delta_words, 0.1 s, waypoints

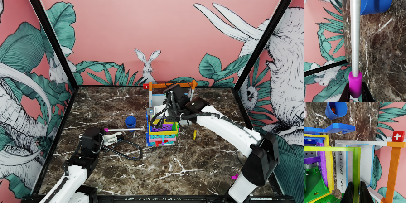R 72 655 499, -29 76 58, -5 -62 78, 10. L -236 741 431, -5 50 87, 2 87 -50, 16. Camera 887, 1 76 64, 100 -1 0

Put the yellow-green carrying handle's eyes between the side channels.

R left 7 down 5 away 3 tipaway 2 tipleft 1 close 10 L right 0 tipaway 0 close 14
